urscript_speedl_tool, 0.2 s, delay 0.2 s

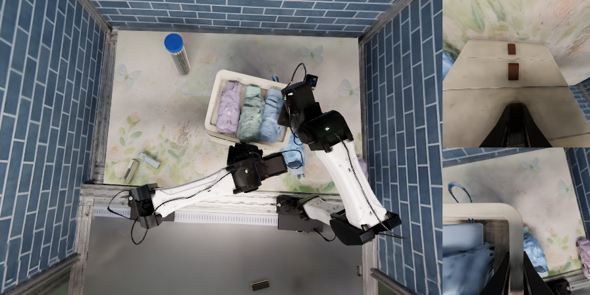R 224 669 190, 13 89 44, 97 -2 -25, 17. L 67 724 88, 0 84 54, -99 -7 11, 18. Camera 926, -1 99 11, 100 1 0

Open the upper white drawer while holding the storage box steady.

speedl(in_tool([0.003, 0.000, 0.001, 0.00, 0.00, 0.00]), a=5) # right
rq_move(221) # right
speedl(in_tool([0.101, 0.030, -0.062, -0.05, 0.01, -0.02]), a=5) # left
rq_move(218) # left
